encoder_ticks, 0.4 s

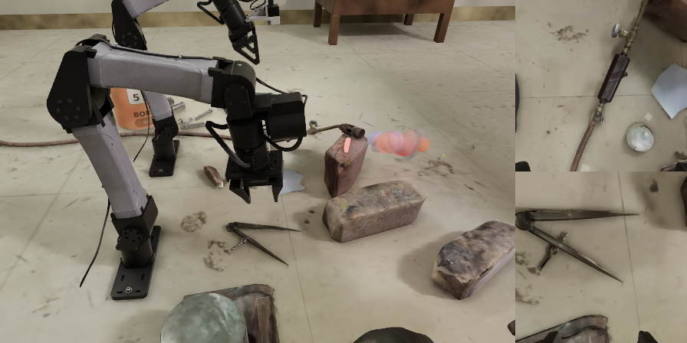R joints -5 80 72 -72 -8 -85, 267 -204 160, 17 14 -98, 98 -17 14, 51. L joints 11 77 100 -83 6 11, 283 252 307, 48 1 -87, -2 -100 -2, 92. Camera 219 -777 606, 6 83 -56, 100 -7 0
1989,2954,2864,1226,1953,1076,51,2178,2927,3181,1104,2113,2177,92

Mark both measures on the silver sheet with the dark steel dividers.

2043,2995,2806,1264,1997,876,43,2178,2927,3181,1104,2113,2177,92
